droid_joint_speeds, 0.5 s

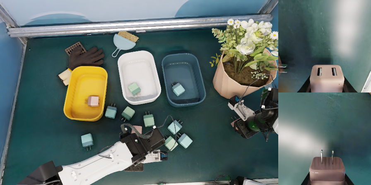R joints -20 85 46 -47 -6 -47, 234 -372 46, 12 7 -99, 44 -90 -1, 42. L joints -61 102 62 -53 0 32, 137 51 38, -1 3 -100, -100 5 1, 42. Camera 73 20 847, 38 0 -92, -5 -100 -2

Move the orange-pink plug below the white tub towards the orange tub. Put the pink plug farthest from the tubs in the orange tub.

[0.00, -0.07, 0.13, -0.20, 0.00, -0.01, 0.73, 0.00, -0.05, 0.14, -0.19, 0.00, 0.00, 0.73]
